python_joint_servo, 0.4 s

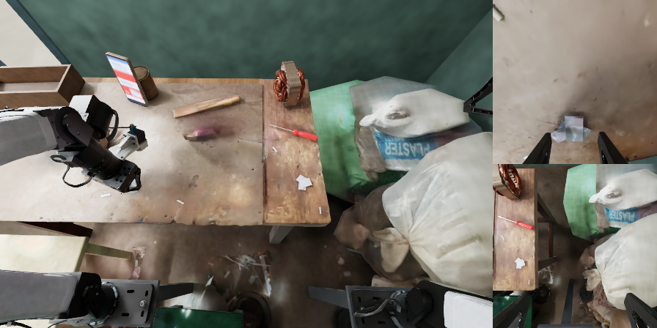R joints -12 77 98 -84 -5 -10, 276 -353 303, 47 0 -88, -1 -100 -1, 95. L joints 2 92 52 -50 1 23, 259 317 25, 1 -2 -100, -36 -93 2, 47. Camera 53 6 543, 46 2 -89, 2 -100 -1
right.servo_j([-0.205, 1.336, 1.714, -1.467, -0.095, -0.183])
right.gripper.move(0.095)
left.servo_j([0.043, 1.611, 0.916, -0.869, 0.022, 0.401])
left.gripper.move(0.047)

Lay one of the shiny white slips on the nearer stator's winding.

left.servo_j([0.043, 1.615, 0.913, -0.890, 0.022, 0.405])
left.gripper.move(0.046)
